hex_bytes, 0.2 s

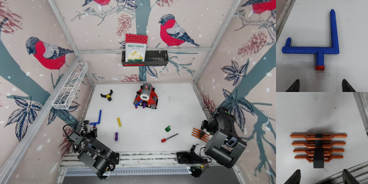R 487 810 287, 2 100 1, 86 -2 -51, 59. L -388 848 322, -8 64 76, 99 -2 12, 59. Camera 897, -2 77 64, 100 2 0

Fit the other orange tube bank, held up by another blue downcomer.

8047F884D8008087FA5B37F87FD82C8008008005C8
